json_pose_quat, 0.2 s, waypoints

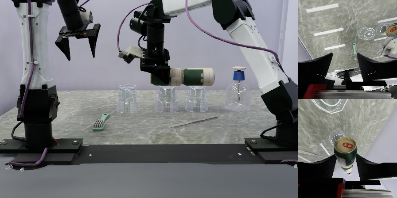R 385 -21 130, 41 1 -91, 91 -1 41, 65. L 355 268 210, 44 -17 -88, -16 -98 11, 86. Camera -705 46 303, 97 -1 -23, -1 -100 0
{"right": {"position": [0.385, -0.021, 0.130], "rotation": [0.145, 0.694, 0.688, 0.155], "gripper": 0.065}, "left": {"position": [0.355, 0.268, 0.210], "rotation": [0.074, 0.968, -0.062, 0.232], "gripper": 0.086}}

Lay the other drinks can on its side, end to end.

{"right": {"position": [0.385, -0.022, 0.126], "rotation": [0.144, 0.695, 0.688, 0.151], "gripper": 0.048}, "left": {"position": [0.355, 0.267, 0.211], "rotation": [0.073, 0.968, -0.061, 0.231]}}
